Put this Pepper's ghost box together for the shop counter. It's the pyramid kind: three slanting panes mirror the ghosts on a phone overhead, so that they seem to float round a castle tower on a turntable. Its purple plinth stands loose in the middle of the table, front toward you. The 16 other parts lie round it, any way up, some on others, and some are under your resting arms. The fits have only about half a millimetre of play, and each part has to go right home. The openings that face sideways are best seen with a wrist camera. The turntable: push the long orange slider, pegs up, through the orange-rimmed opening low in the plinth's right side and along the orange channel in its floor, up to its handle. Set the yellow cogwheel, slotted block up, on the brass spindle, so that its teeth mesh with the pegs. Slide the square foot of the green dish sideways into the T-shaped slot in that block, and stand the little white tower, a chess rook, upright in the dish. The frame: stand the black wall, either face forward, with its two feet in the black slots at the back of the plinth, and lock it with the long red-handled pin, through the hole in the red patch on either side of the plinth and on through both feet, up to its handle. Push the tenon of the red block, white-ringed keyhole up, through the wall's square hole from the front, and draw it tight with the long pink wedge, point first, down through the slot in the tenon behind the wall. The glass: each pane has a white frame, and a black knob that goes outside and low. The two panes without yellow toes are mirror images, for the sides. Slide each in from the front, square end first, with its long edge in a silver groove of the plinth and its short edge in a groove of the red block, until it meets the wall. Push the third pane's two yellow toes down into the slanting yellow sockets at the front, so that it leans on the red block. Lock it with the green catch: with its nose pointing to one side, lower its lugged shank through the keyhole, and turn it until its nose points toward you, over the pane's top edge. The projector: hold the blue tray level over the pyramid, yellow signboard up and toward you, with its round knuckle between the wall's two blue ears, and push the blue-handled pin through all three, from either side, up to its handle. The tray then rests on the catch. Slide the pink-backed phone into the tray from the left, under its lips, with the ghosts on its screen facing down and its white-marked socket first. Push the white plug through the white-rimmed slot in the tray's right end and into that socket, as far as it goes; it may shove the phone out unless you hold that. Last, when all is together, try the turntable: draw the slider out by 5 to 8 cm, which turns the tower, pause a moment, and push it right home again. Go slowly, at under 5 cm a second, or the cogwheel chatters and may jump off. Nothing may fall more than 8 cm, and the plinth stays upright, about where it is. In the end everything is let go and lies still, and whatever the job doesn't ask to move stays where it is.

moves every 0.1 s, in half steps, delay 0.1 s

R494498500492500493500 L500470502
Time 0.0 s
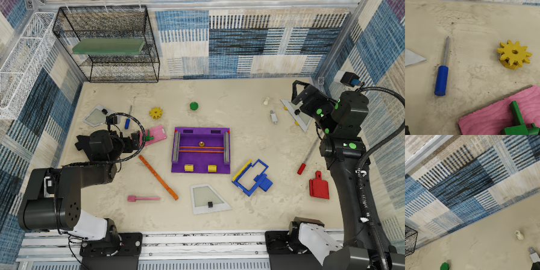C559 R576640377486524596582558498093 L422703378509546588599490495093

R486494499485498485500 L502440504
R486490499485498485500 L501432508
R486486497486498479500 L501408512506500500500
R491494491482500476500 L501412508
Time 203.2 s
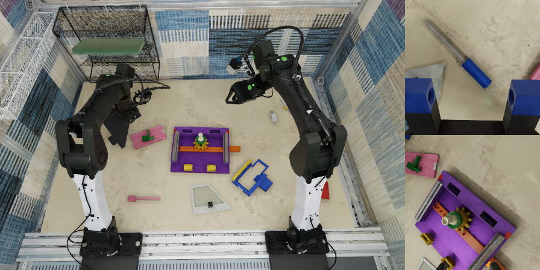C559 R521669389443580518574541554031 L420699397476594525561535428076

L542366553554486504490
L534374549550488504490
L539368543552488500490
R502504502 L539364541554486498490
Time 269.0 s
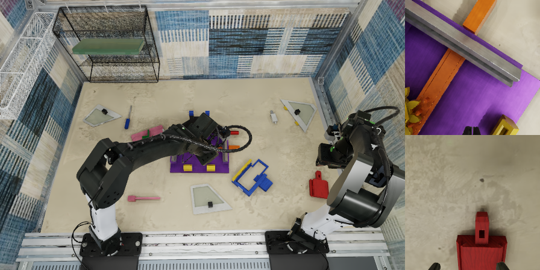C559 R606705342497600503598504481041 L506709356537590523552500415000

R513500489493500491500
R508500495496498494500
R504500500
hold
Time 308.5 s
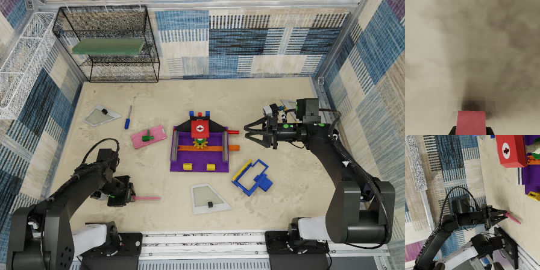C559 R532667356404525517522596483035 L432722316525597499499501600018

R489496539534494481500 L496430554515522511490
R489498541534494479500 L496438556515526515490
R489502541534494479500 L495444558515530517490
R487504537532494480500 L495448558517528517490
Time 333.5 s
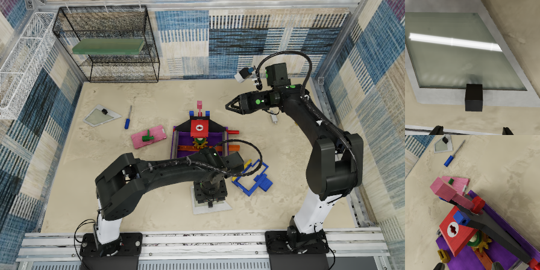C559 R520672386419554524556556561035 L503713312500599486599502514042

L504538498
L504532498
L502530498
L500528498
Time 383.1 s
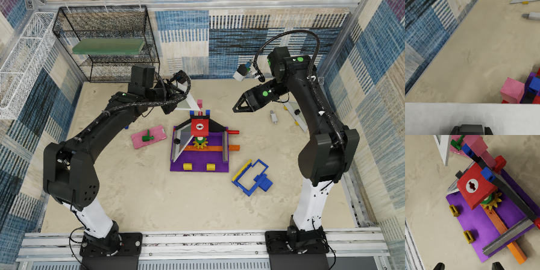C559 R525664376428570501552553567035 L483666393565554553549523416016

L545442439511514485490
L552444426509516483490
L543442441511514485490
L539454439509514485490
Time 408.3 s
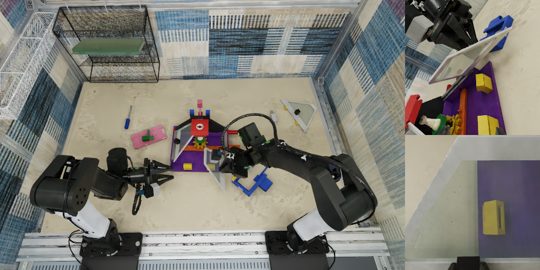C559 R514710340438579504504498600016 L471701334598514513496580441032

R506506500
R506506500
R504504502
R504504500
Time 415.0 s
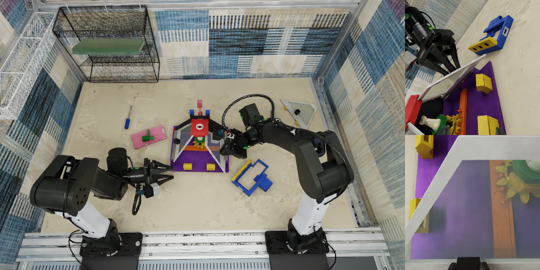C559 R515711359438578503505500600016 L471701334598514513496580441032

R503502536
R504502530
R502502522
R503502516
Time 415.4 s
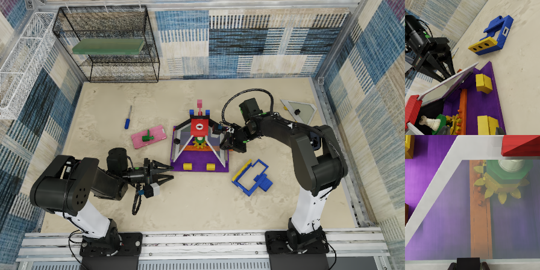C559 R515711365438578504505499600016 L471701334598514513496580441032

R503502516
R503502510
R503500510
R503502508
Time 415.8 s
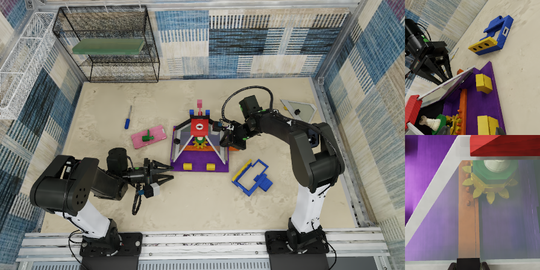C559 R515711368438578504505499600016 L471701334598514513496580441032

R503500508
R503500510
R504500506
R504500506
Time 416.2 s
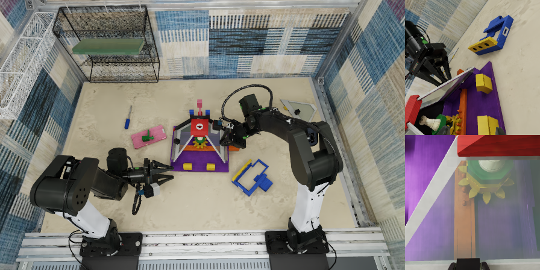C559 R515711369438578503505500600016 L471701334598514513496580441032

R504500506
R502500506
R502500506
R504500506
R504500506
R502500506
R504500506
R502500506
R504500506
R504500506
R502500506
R504500506
R504500506
R504500506500502500518
R504500506500502500518
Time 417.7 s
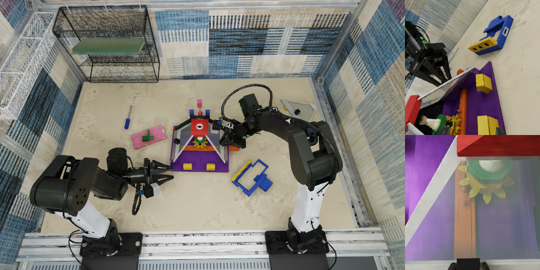C559 R515711369438579504505499600019 L471701334598514513496580441032

R502502502498502500511
R503502492
R503502490
R503502492
R507494489 L496502506490496501500
R509486485496498500500 L489504513480492502500
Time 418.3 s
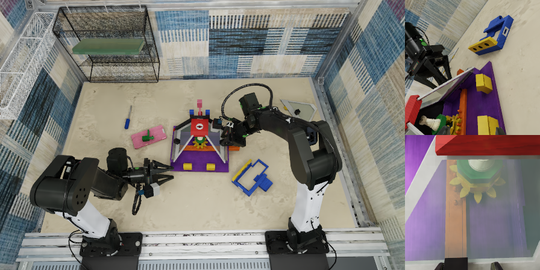C559 R515711371438579505506498600033 L471701334598514513496580440032

R513478485 L482506521468486501500
R515468485 L478506526460482503500
R515460485498494504500 L476510526454480502500
R511450485500494504500 L474510524452478502500
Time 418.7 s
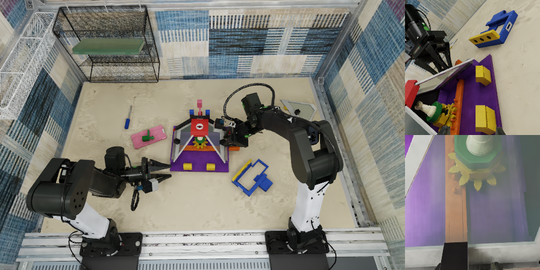C559 R518712371440580505508500600033 L469702336597516516499573432032

R509442485502494506500 L472510522450478500500
R509438483504494506500 L473510518448478500500
R511436489506494506500 L481508513460486501500
R511434493506496506500 L491504507474492500500
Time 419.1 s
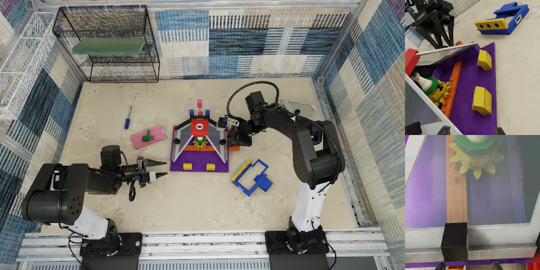C559 R521711371442581504508501600033 L465703339595521523507557418032

R514442503506500506500 L498504504486496501500
R519450508504506506500 L498502502492498499500
R534454523502514504500 L500500504
R547458536502522502500 L500500504
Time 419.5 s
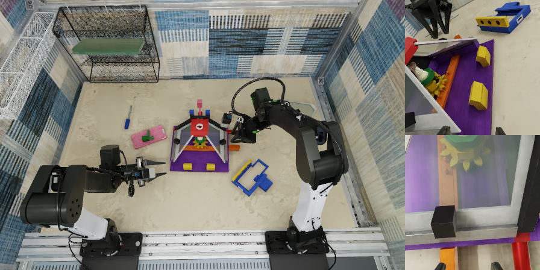C559 R526708374442581506512501599033 L464703340594524524510548413032

R536460529502518502500 L500498504
R540470529500522502500 L500498504
R544478530496524502500 L500498504
R551480538496528502500
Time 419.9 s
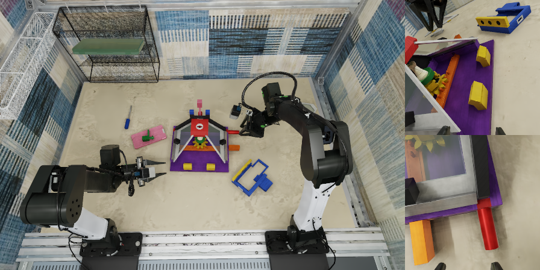C559 R534706380445582515524499597033 L464703340594524524510547412032

R561484543496530502508
R563488539494532502508
R561490537494530502505
R563488535496532502500
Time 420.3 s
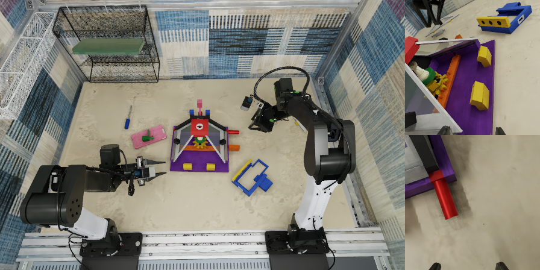C559 R546705389450584523540499591040 L464703340594524524510547413032

R565488535496532502500
R566488533496532502500
R569486536498532502500
R570486532498532502500
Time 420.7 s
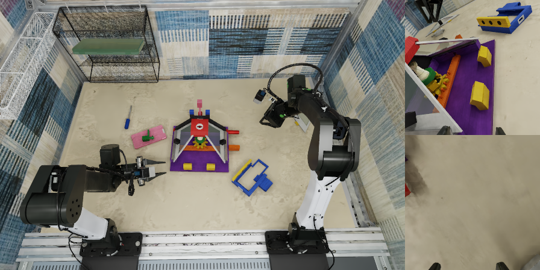C559 R559706395457585530557500582041 L464703340594524524510547413032

R572486530500532502500
R572486528500532502500
R574486526500532502500
R574484526500532502500
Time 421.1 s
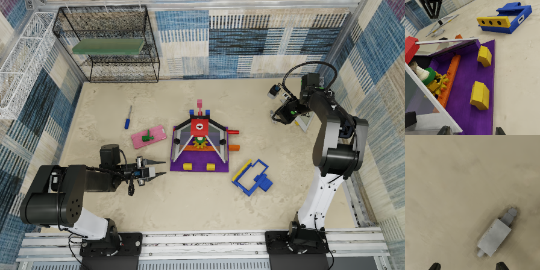C559 R574707400465586536571500570041 L464703340594524524510547413032

R547484518502520502500
R547484516502520502500
R553484514502522504500
R561484517502526504500
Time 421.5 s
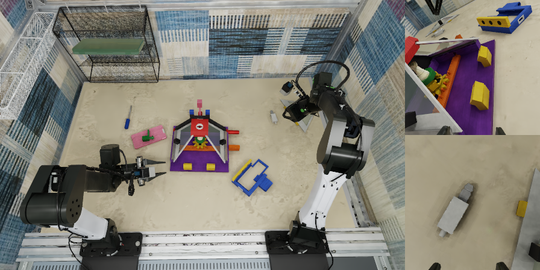C559 R585707403472587540580499559041 L464703340594524524510547413032

R553484512502522502500
R543484509502518502500
R531484508504514502500
R527484508504512504500
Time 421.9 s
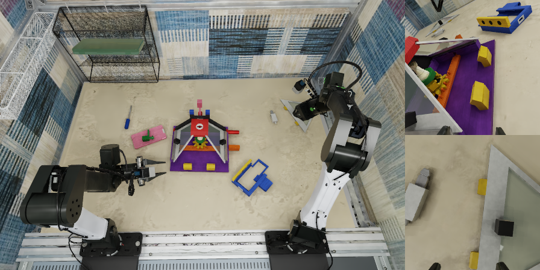C559 R596707404478588543588498548041 L464703340594524524510547413032

R526484506504512504500
R521484508504510504500
R513482509504508502500
R507482509506506502500
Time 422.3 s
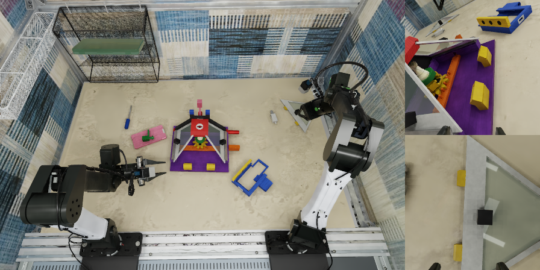C559 R602708404481588544591499542041 L464703340594524524510547412032

R507482509506504502500
R509482509506504504500
R511484507504504504500
R503482508504502504500
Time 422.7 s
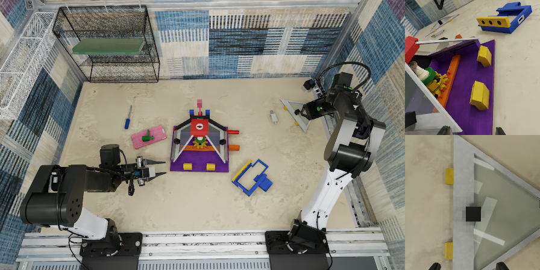C559 R605708405483588545592498538041 L464703340594524524510547412032

R496482506
R488482503
R488484503
R488484503
R488484503
R488484503
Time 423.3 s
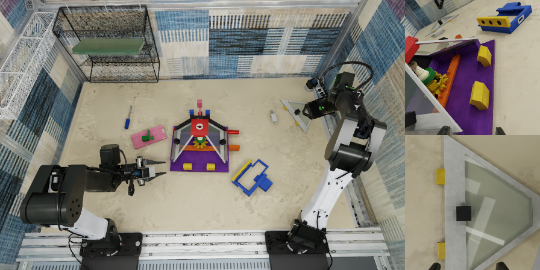C559 R606707406484588546593498537041 L464703340594524524510547412032

R486488501
R488490501
R490492499
R494492500
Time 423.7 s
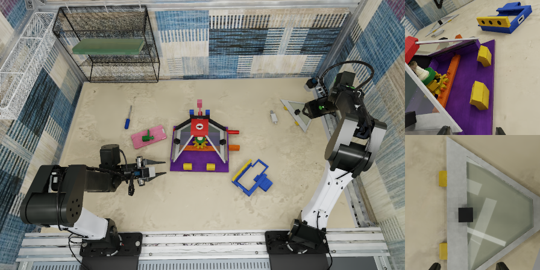C559 R606707406483587546593499537041 L464703340594524524510547412032

R496492500
R498492500
R500492500
R500492500
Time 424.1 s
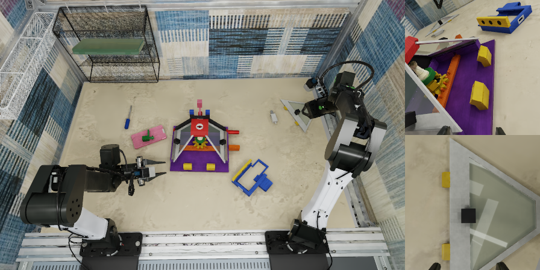C559 R605706406482587546593500537041 L464703340594524524510547412032

R500494500
R500494500
R500494500
R502494500
R502494500
R500494500
R500496500
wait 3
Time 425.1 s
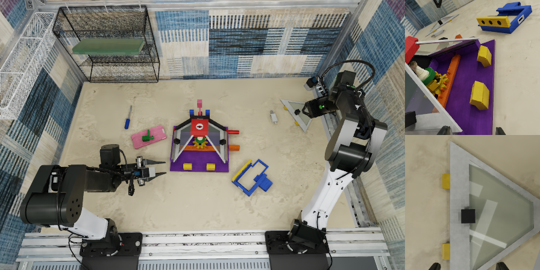C559 R605705406482587546593499537041 L464703340594524524510547412032

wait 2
R493526513
R488546527
R490550527
R486566531
R490576527
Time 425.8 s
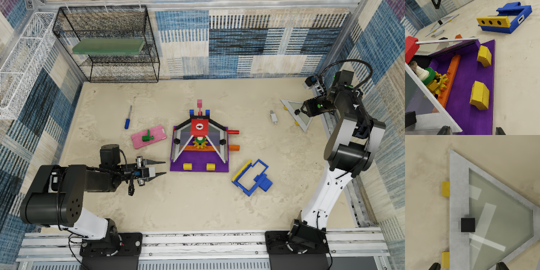C559 R604706408482586548593498537041 L464703340594524524510547412032

R494576528
R496566524
R498558524
R500550522
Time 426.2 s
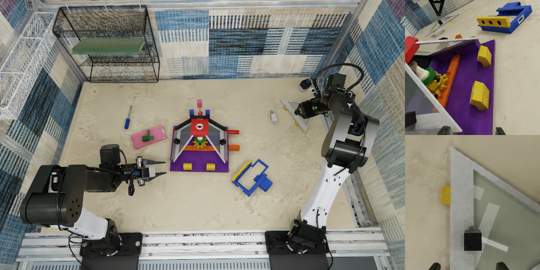C559 R602713411481586547593500538041 L464703340594524524510547412032

R500548522
R500546520
R500546520
R500546520
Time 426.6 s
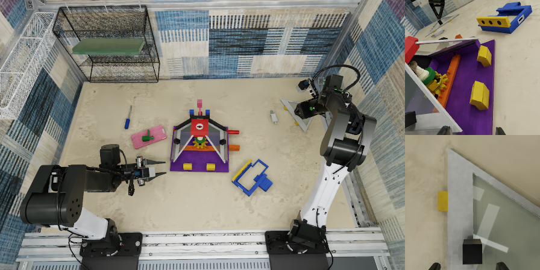C559 R602716412481586547593500537041 L464703340594524524510547412032

R501546518
R501542514
R501538510
R501534510
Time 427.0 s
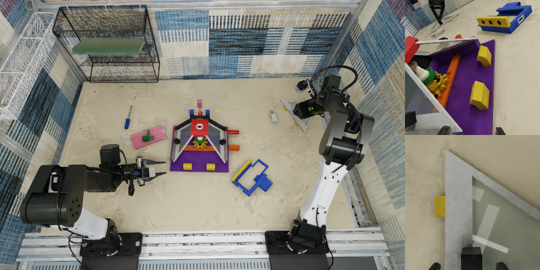C559 R601717413481586547593500537041 L464703340594524524510547412032

R501534510
R501534508
R501534508
R502532504
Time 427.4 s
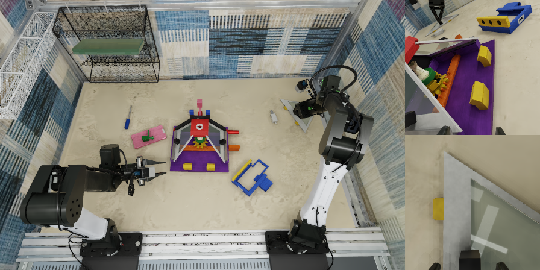C559 R601718414482586548593499537041 L464703340594524524510547412032

R502520502
R502504502
R502496504
hold
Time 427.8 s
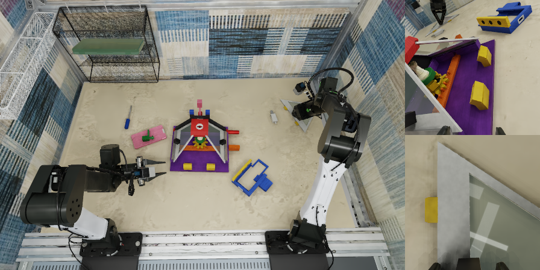C559 R601722414482587546593499537041 L464703340594524524510547412032

hold
hold
R500500500500500500460
R502500500500500500460
R502500500500500500480
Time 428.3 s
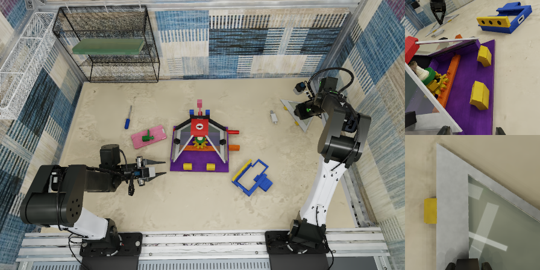C559 R601722415483587546593499537018 L464703340594524524510547412032

R502500500500500500485
R502500500500500500485
R502500500500500500485
R502478500
R500454500
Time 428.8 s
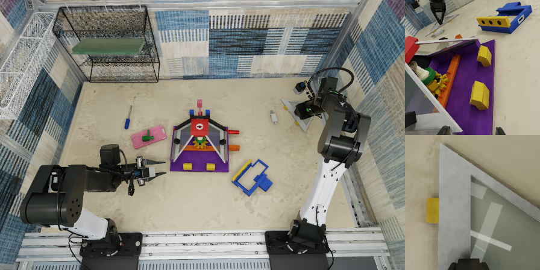C559 R602722415483587546593499537016 L464703340594524524510547412032

R472428500504492494490
R442410495507486487490
R416410491511480483490
R404408490518476479490
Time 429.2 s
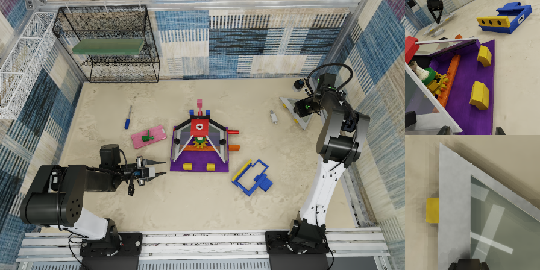C559 R600719415483587546592498538016 L464703340594524524510547412032

R411418489520474477490
R452442494518484481490
R448436498522484476490
R432422501528480472490
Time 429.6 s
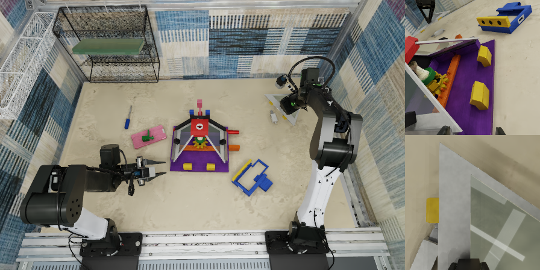C559 R582710414484586548585488551016 L464703340594524524510547412032

R412394499535476467490
R393370506543470465490
R396358502549472466490
R408364495549476468490
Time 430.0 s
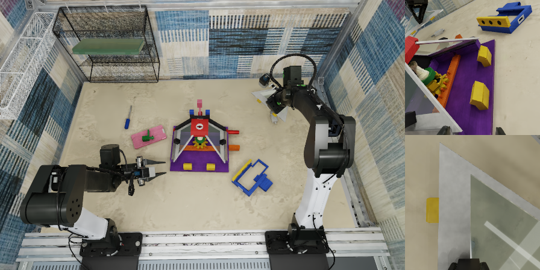C559 R565700413488582556575470560016 L464703340594524524510547412032

R417370485547480470490
R419372480546482472490
R416374471546482476490
R415374463548480480490
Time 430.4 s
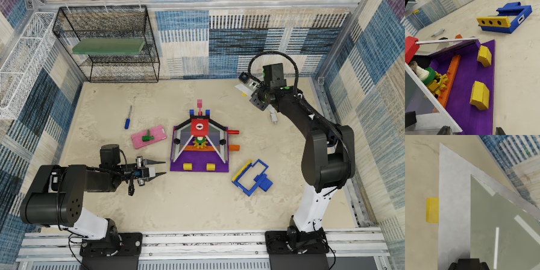C559 R548685410489572568560450562016 L464703340594524524510547412032

R425390462543478487490
R435406463539478493490
R441420465534476497490
R439430461530474500490
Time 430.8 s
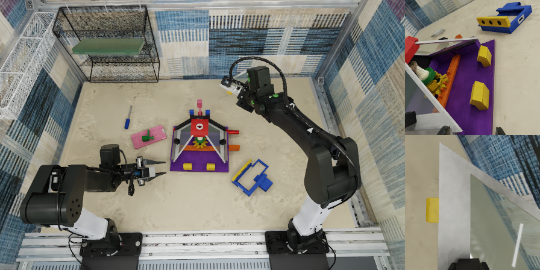C559 R533674403483562576548438562016 L464703340594524524510547412032

R433432457530470502490
R435432457528470504490
R434432453528468506490
R432434447527466508490
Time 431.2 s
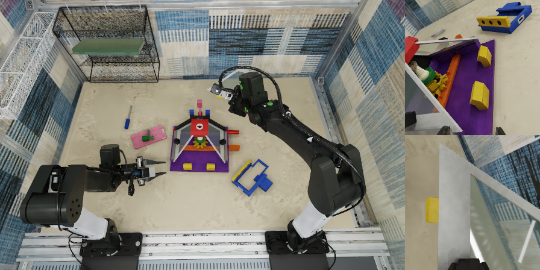C559 R522671397473557577538433563016 L464703340594524524510547412032

R432438445527466510490
R432452441523468508490
R432464441521470508490
R433476437520472506490
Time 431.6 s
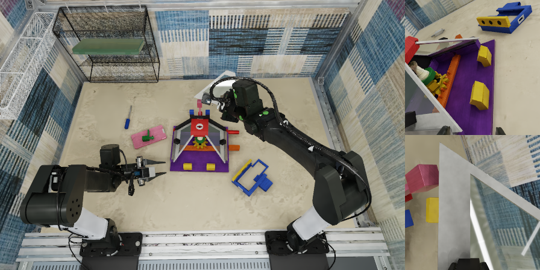C559 R511669389460553575529430565016 L464703340594524524510547412032

R455474454518480505490
R463482457514484505490
R465488457514488505490
R458504447510486503490
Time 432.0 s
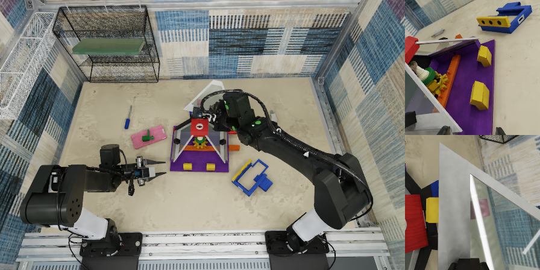C559 R504672382453553571522429567016 L464703340594524524510547412032

R469494457512490503490
R475498462510492503490
R479504462510494503490
R474518452508492499490
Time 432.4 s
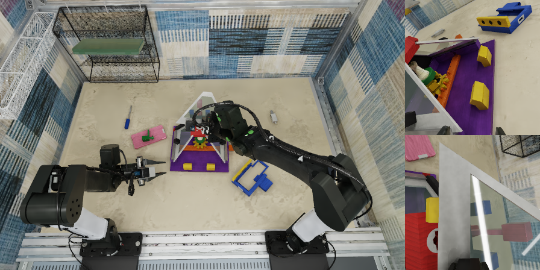C559 R496679373448555565514430570016 L464703340594524524510547412032

R481508462510494501490
R488514469508498499490
R494526473508500497490
R493544465507500491490
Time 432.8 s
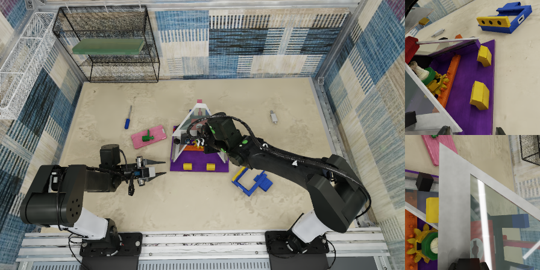C559 R493685365448558562508431572016 L464703340594524524510547412032

R495560465505500490490
R498562474505502490490
R503548484504504494490
R503534490508504499490
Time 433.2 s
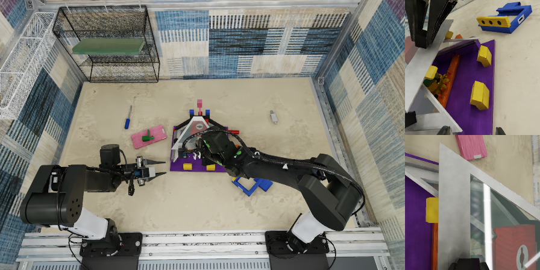C559 R491697359451563560501432573016 L464703340594524524510547412032

R500522494510504503490
R500518496508504505490
R502516496508504507490
R502510498508504507490
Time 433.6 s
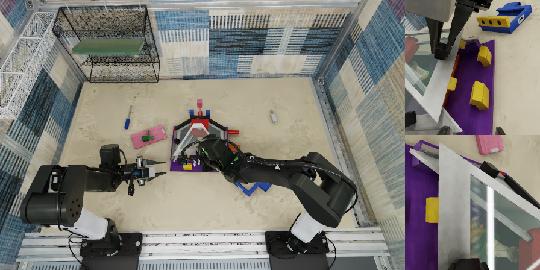C559 R491703356453564560499431573016 L464703340594524524510547412032

R502508496508504507490
R500504498506504506490
R502504498506504506490
R504508496506504506490
